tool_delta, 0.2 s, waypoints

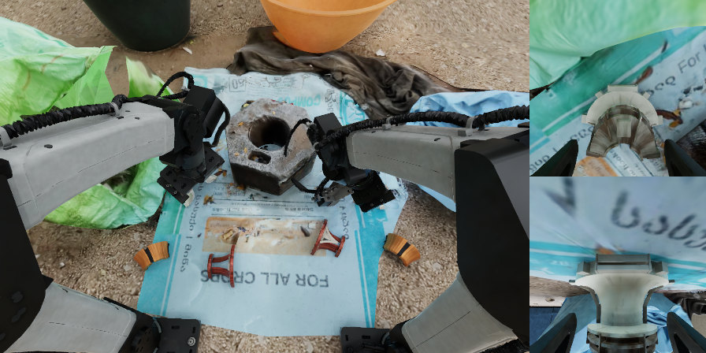R 239 521 258, 64 74 18, -27 0 96, 82. L -171 504 263, -20 97 15, 62 1 78, 77. Camera 571, -2 88 47, 100 2 0

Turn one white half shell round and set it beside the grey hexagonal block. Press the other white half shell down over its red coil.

R500500500500500500501 L492503504497496502501
